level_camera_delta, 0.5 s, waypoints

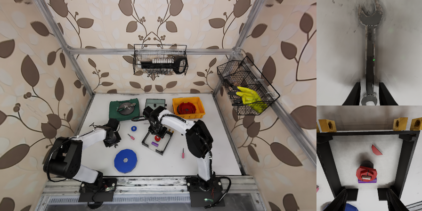R -2 795 396, 0 100 1, 86 1 -51, 61. L -304 867 377, -10 98 19, 85 -1 53, 29. Camera 885, 0 78 63, 100 0 0

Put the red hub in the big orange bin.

R494536504510520500501 L500460500501499501501
